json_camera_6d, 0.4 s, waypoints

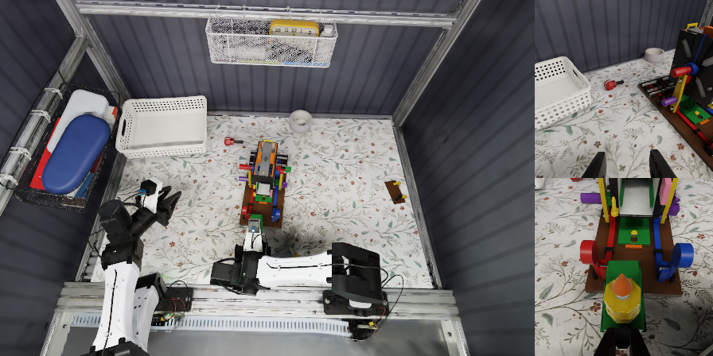R -39 184 896, 3 -45 89, 100 6 0, 12. L -283 43 861, 50 -61 62, 85 47 -23, 34. Camera 981, 2 -48 -88
{"right": {"position": [-0.039, 0.184, 0.896], "rotation": [0.053, -0.889, -0.455, 0.998, 0.060, -0.002], "gripper": 0.012}, "left": {"position": [-0.283, 0.043, 0.861], "rotation": [0.147, -0.643, -0.752, 0.854, 0.467, -0.232], "gripper": 0.034}}

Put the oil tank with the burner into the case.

{"right": {"position": [-0.031, 0.150, 0.891], "rotation": [0.069, -0.854, -0.515, 0.995, 0.096, -0.026], "gripper": 0.000}, "left": {"position": [-0.282, 0.043, 0.860], "rotation": [0.144, -0.644, -0.751, 0.853, 0.466, -0.236], "gripper": 0.033}}
